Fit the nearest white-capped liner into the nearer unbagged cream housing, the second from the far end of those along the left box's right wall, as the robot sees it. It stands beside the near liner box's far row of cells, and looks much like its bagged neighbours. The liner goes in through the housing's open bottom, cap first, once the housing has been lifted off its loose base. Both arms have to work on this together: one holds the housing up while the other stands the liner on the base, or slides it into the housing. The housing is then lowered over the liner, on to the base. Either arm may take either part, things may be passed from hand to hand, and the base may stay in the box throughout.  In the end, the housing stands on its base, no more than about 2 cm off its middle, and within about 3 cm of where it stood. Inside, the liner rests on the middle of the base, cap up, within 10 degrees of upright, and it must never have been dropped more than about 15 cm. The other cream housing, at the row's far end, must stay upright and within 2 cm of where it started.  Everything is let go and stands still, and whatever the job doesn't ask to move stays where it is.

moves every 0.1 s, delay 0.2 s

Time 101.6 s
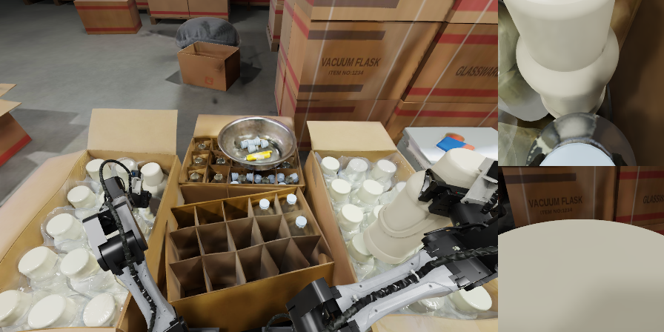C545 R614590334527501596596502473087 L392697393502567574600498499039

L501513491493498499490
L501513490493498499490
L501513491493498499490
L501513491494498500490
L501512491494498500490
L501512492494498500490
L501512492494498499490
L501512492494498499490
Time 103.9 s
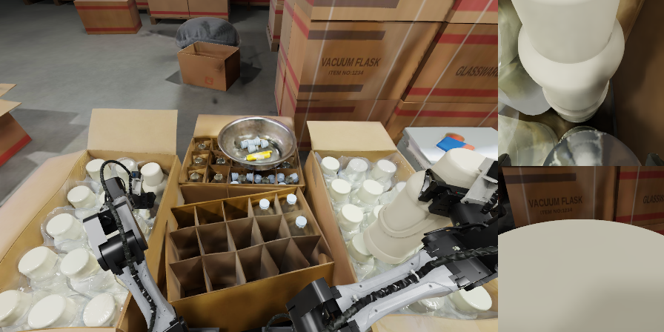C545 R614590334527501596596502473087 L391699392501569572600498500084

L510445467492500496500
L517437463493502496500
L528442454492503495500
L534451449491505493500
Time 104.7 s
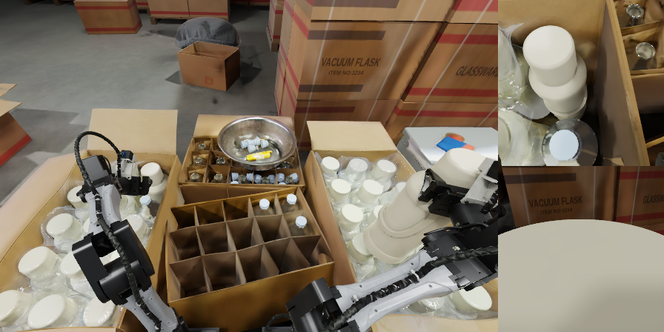C545 R614590334527501596596502473087 L401658381504566575600501494092

R494500507500498500490 L559468450491512492500
R488500514500495500490 L562470451491513492500
R477500526500490500490 L565473452490515493500
R466500536500485500490 L567476453489517493500
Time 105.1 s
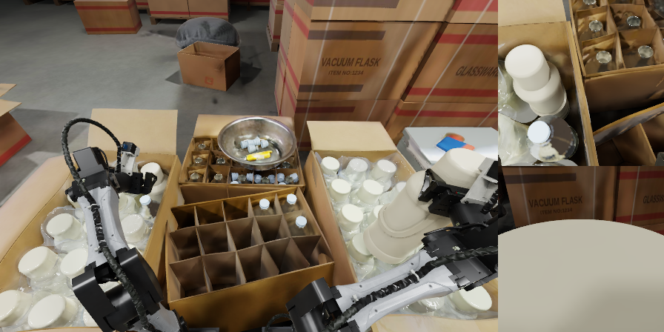C545 R614590334527501596596502473087 L415640370512563577599501484092

R453500544500481500490 L570480454489519493500
R445500547500479500490 L571484454488520493500
R437500547500477500490 L572489455487521493500
R434500543500477500490 L572491457487522494500
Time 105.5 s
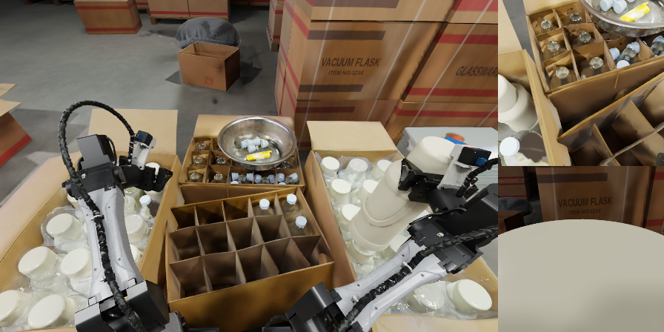C545 R602590345510501599599502490087 L435623362526560576594503466092

R432500537500478500490 L572491459488523494500
R430500533500478500490 L571491460489523495500
R428500528500477500490 L563492463489520496500
R426500523500477500490 L555495467489518497500
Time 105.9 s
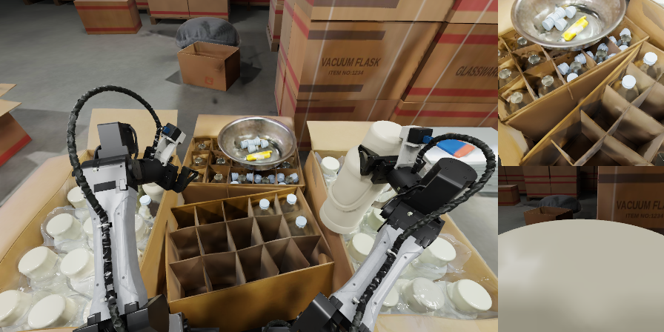C545 R582590358486501599599502514087 L456613356543558569584502446092

R425504517501478500490 L541501474488514497500
R424508513501478500490 L531508481487511498500
R425515507501478499490 L520515487486507498500
R426515503502478499490 L514517489486505499500
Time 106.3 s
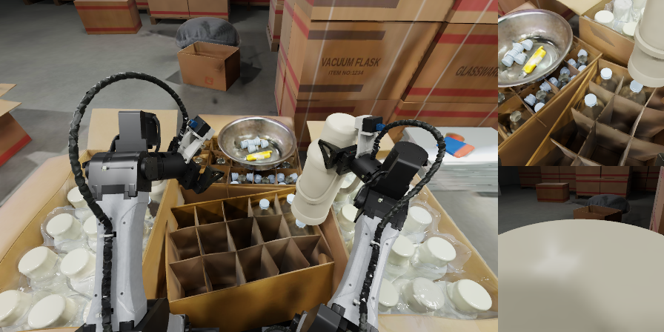C545 R553592367457501590590503543087 L478601348560553560568507427092

R427517496503479499490 L507519491486502499500
R427518492504479499490 L503520493486500499500
R428518486505479499490 L500523495485499500500
R429516483506479499490 L500524495485499500500
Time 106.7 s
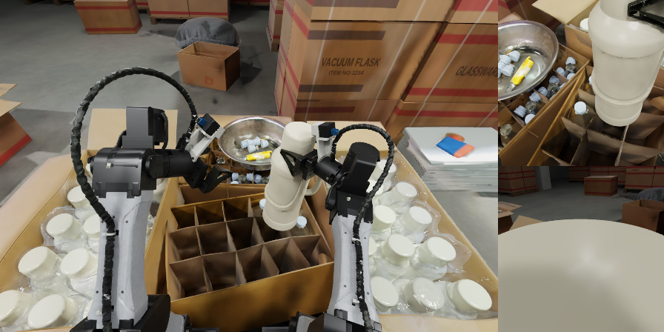C545 R531599368437503578578506562087 L483599347564551557563507423092

R437511481506481499490 L500524495486499500500
R444506481507483500490 L499524495486499500500
R457499482507487500490 L499524495486499500500
R465496484507489500490 L499524495486499500500
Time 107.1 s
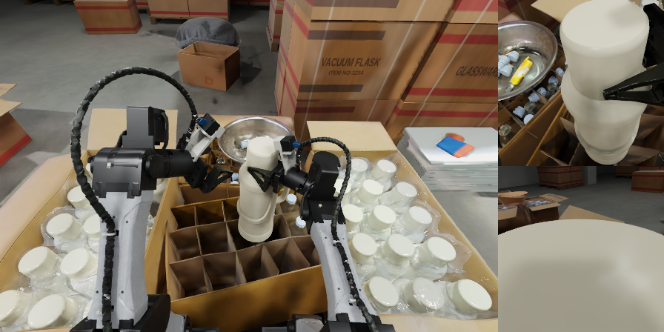C545 R505610361419504558558507581087 L483598347564551557563506423092

R476493487506493500490 L499524496486499500500
R483493490505495500490 L499524496486499500500
R491494494504497500490 L499522496487499500500
R495494496504498500490 L499521496487499500500
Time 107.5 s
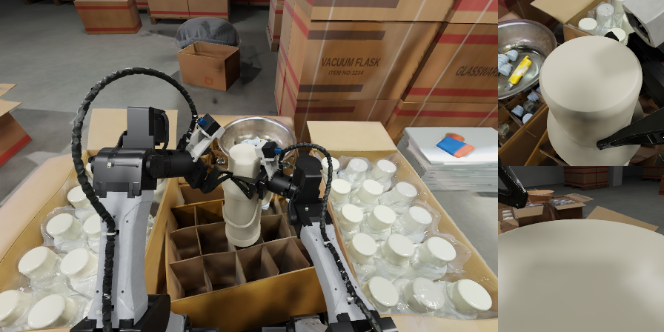C545 R494611357412503548548505587087 L483599347564552556563506423092

R497495498504499500490 L499521496487499500500
R497494498504499500490 L499521496488499501500
R497495498503499500490 L499520497488499501500
R497495498503499500490 L499520497488499501500
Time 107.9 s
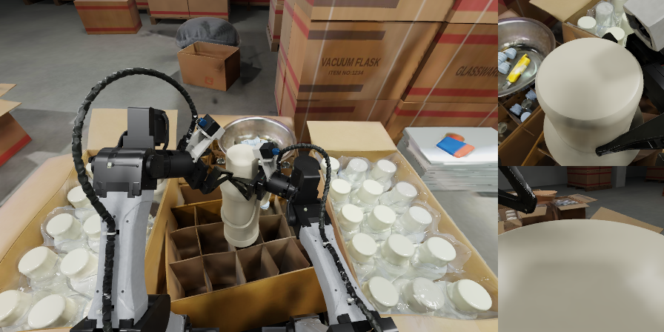C545 R493611356412502547547504588087 L483599346564552556563505423092

R497495498503499500490 L499520497488499501500
R497495498503499500490 L499519497489499501500
R497495498503499500490 L499518496490499500500
R497495498503499500490 L499517496490499500500
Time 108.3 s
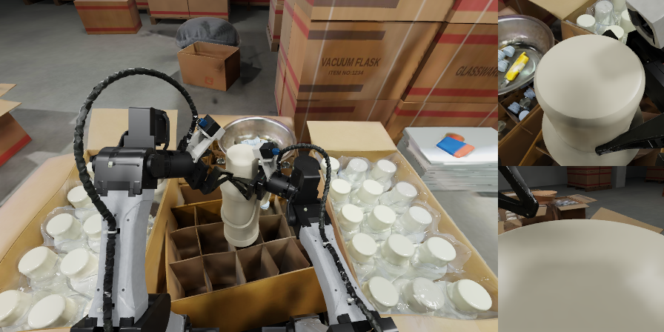C545 R493611356412502547547504588087 L483600346564553555563504423092

R497496498 L499517496490499501500
R498496498 L499515496491499501500
R499497499 L499515496491499501500
R500498499 L499515496491499501500
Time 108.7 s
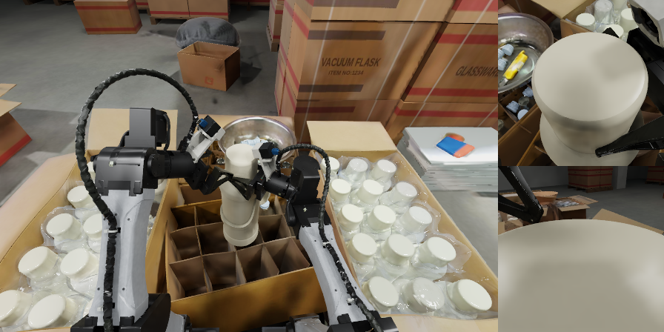C545 R492610355411502546546503589087 L483601346564553555563503423092

R500498499 L499515496491499501500
R500498499 L499515496491499501500
R500498499 L498514497491499501500
R500498499 L498513498493499501500
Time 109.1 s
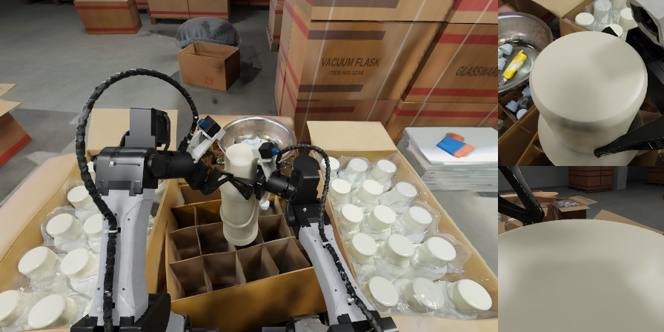C545 R492610355411501546546503589087 L483601346565554554563502423092

L498509500495499500500
L498505499497499500500
L498505499
L498505499
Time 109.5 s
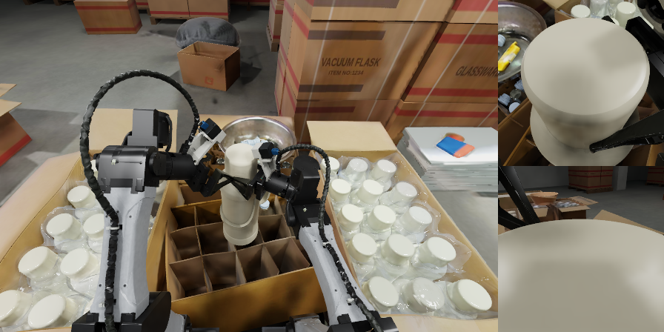C545 R492610355411501546546502589087 L483603345565556552563498423092

L498505500
L498505500
L498504500
L498504500
L498504499
L498504500
L498504500
L498504500
R494500497500498500490 L498504501
R488501494500497500490 L497504502
R480501489500494500490 L497504502
R476501486500492500490 L498504502
R475502485500492500490 L499503501
